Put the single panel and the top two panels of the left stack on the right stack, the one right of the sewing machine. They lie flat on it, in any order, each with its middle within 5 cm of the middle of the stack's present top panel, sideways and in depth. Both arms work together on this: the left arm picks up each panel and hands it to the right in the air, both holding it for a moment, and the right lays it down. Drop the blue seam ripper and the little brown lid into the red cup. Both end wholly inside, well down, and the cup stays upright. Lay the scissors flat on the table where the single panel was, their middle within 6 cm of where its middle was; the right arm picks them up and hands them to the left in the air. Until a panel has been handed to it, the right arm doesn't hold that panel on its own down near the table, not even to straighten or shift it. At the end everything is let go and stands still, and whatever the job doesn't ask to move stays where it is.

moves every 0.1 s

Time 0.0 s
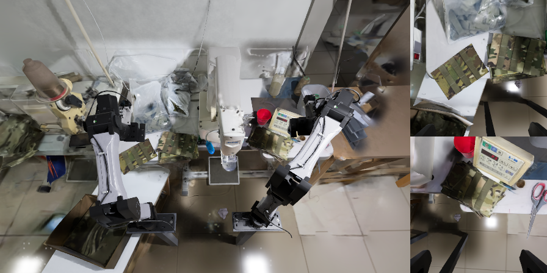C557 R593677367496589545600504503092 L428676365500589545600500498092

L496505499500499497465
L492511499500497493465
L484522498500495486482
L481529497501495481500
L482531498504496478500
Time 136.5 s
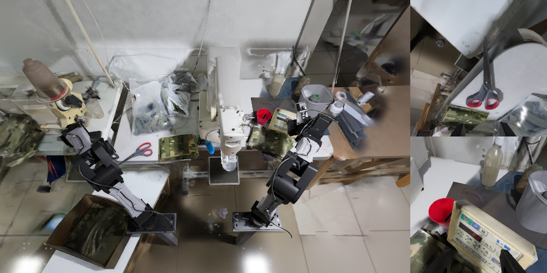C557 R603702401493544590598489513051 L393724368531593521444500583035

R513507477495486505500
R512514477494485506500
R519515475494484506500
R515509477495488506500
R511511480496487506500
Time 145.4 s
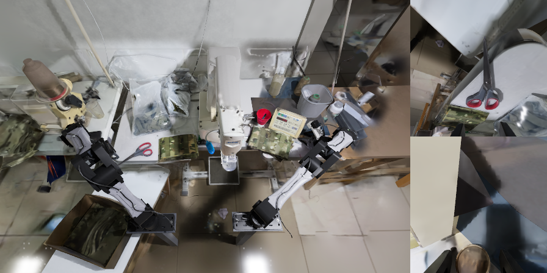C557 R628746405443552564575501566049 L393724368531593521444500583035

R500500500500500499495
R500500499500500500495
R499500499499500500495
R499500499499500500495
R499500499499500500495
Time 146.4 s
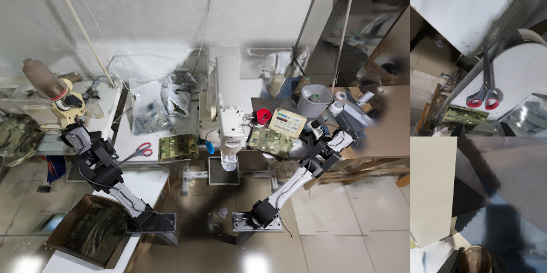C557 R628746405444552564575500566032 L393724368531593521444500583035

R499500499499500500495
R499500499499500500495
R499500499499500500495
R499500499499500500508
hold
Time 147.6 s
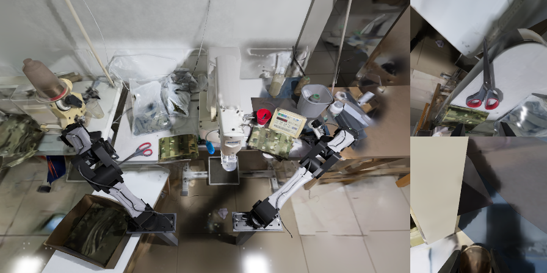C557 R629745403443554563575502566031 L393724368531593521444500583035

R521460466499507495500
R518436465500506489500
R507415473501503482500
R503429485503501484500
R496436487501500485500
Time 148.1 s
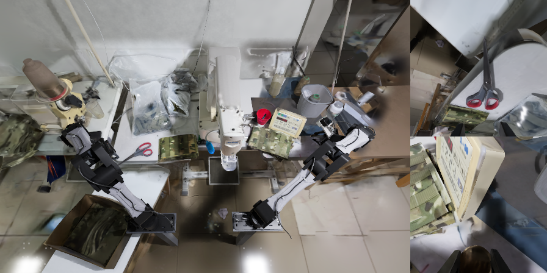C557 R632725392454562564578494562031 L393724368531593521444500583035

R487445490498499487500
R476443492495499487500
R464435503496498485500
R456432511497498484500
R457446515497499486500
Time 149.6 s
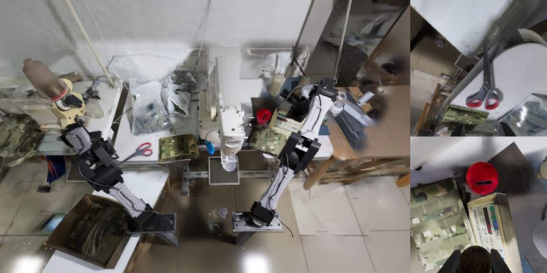C557 R594698406474587543563482575031 L393724368531593521444500583035

R487478529507502488500
R488487532506502488500
R492499535505504487500
R491505541504504485500
R494505538505503488500
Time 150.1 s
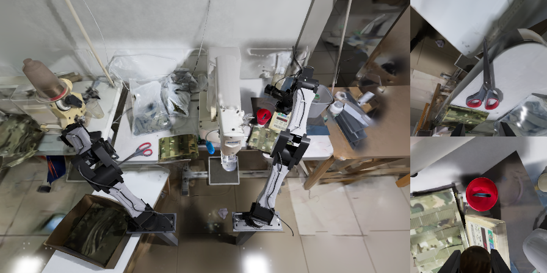C557 R583698414485591539557476579031 L393724368531593521444500583035

R496510540505503488500
R501514540505504486500
R500518545506504484500
R502512540507503487500
R502513537507503488500
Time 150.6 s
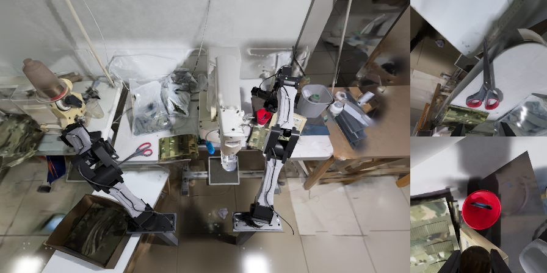C557 R577708422496594533551474582031 L393724368531593521444500583035

R509511535509504488500
R510512535509504488500
R509514533508504490500
R506517531507503491500
R506513527507503493500
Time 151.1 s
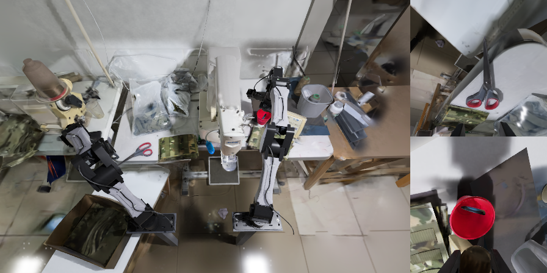C557 R576713427506594533547468582031 L393724368531593521444500583035

R508510524507503495500
R509508522508504496500
R508510521507504497500
R507511519507503498500
R506507521508503498500
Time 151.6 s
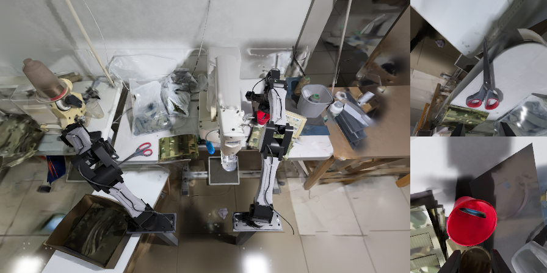C557 R577718428509594532547468582031 L393724368531593521444500583035

R506507520508503498500
R506501521509503498500
R506499520509503498500
R506496519509503498500
R506496518508503499500
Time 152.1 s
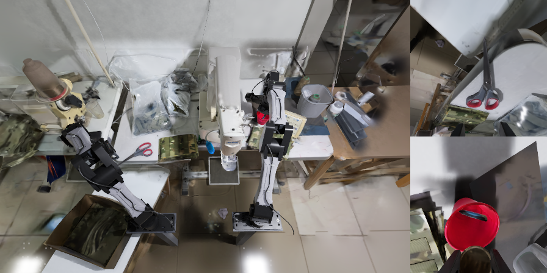C557 R577720429510594532546467582031 L393724368531593521444500583035

R505495518508502499500
R505495518508502499500
R505495517508502499500
R505496515507502499500
R504498511505501499500
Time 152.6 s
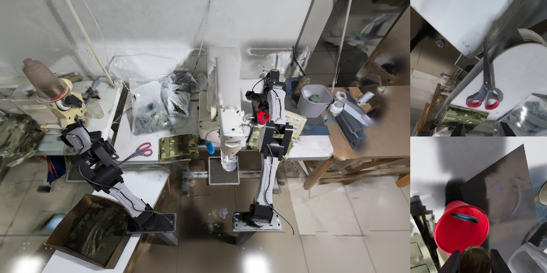C557 R578719432511592537547462580031 L393724368531593521444500583035

R503500506
R502501503
R501502500
R501503499
R501501498
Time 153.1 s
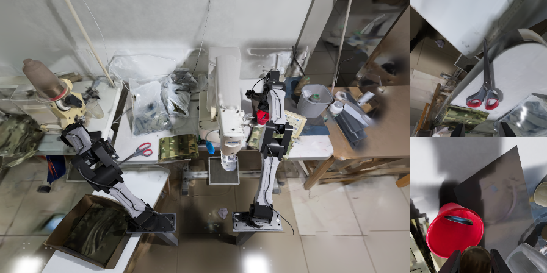C557 R578719434512591539547460579031 L393724368531593521444500583035

hold
hold
hold
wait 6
R500498500
R498505499
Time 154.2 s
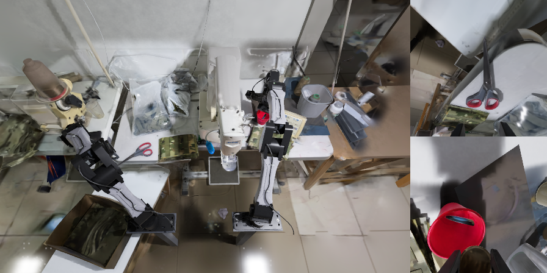C557 R578720433512592538547461579031 L393724368531593521444500583035

R497512498
R497516498
R497508502503501500500
R498493506506501499514
R499484508507501499513
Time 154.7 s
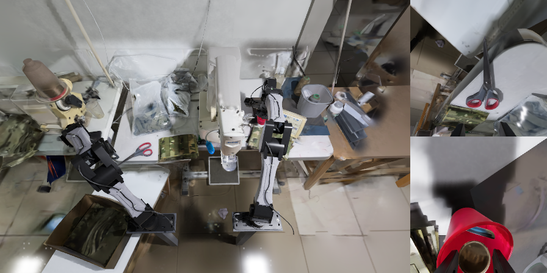C557 R578731431511594533548466581040 L393724368531593521444500583035

R498480507507500499507
R498480505506500500500
R497481503505500500500
R497480503505500500500
R497481503505500500500
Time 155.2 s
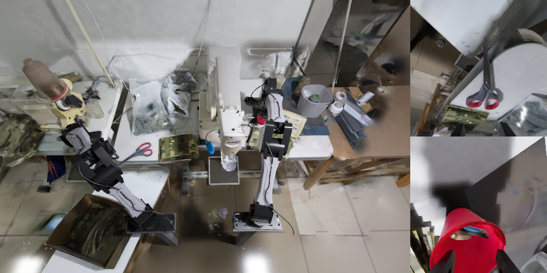C557 R578729432512593536548463580044 L393724368531593521444500583035

R497485502504500500500
R497484501
R498484500
R499479500
R500473499
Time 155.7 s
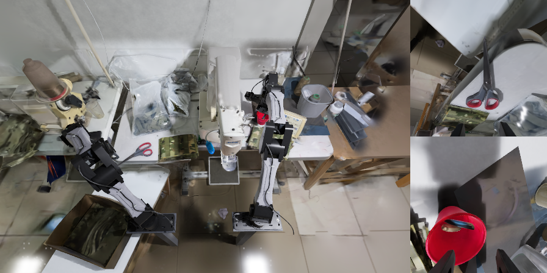C557 R578719434513590542547457577044 L393724368531593521444500583035

R501479493496500501500
R502491485493500501500
R506492475491500502500
R510485469491500501500
R511477472494500501500
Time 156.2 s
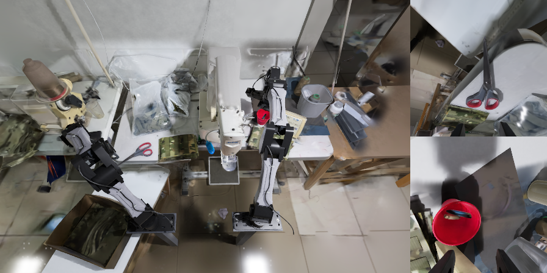C557 R577712431512591540548459578044 L393724368531593521444500583035

R512470476497499500500
R511477482
R508489486497499500500
R505499489495498501500
R505502491495498501500
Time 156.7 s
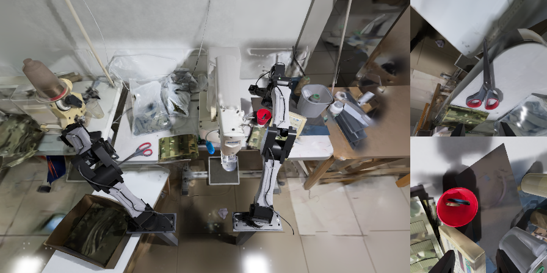C557 R579704427513590541549458577044 L393724368531593521444500583035

R505502492496498501500
R505504493496498501500
R504506494496498501500
R502505497497498501500
R499505500
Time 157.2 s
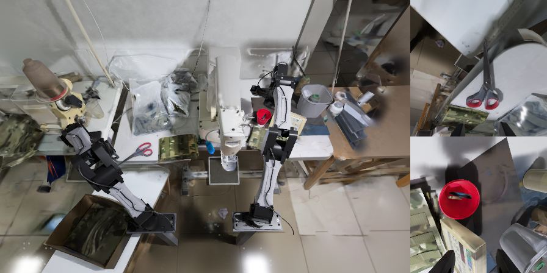C557 R581703425513591539548459578044 L393724368531593521444500583035

R497506501
R498508501
R499509502
R499508502
R500507502
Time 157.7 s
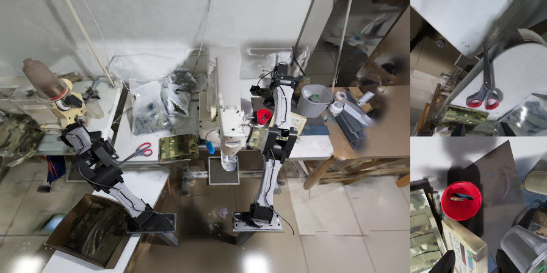C557 R580704425512592538547461579044 L393724368531593521444500583035

R500504501
hold
hold
hold
hold
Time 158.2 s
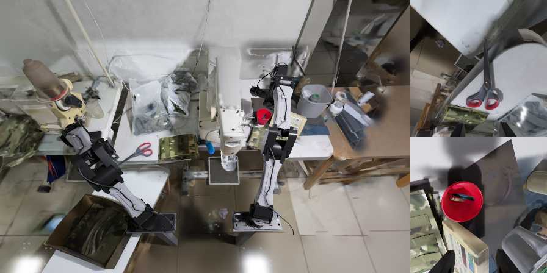C557 R580705425512592538547462579044 L393724368531593521444500583035

hold
hold
hold
hold
hold
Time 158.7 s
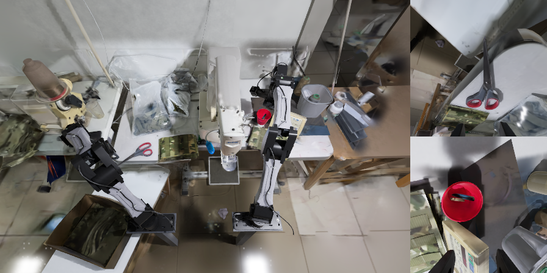C557 R580705425512592538547462579044 L393724368531593521444500583035

hold
hold
hold
hold
hold
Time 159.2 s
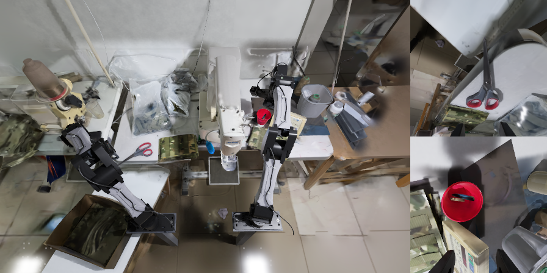C557 R580705425512592538547462579044 L392724368531593521444500583035

done
